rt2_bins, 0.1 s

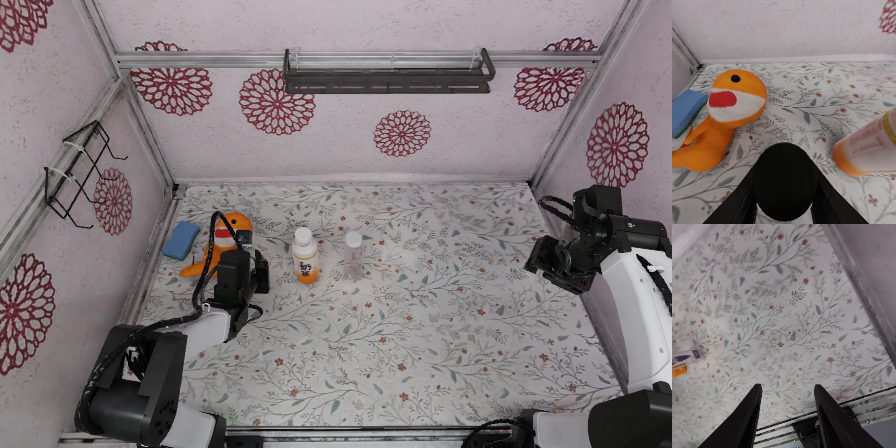R 277 -351 230, 36 -2 -93, -47 -86 -17, 52. L 390 256 98, 86 -3 -52, -4 -100 -1, 41. Camera -130 59 878, 64 0 -77, -1 -100 0

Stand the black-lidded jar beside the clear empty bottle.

0 128 128 128 128 128 128 107 120 120 129 128 129 129 172
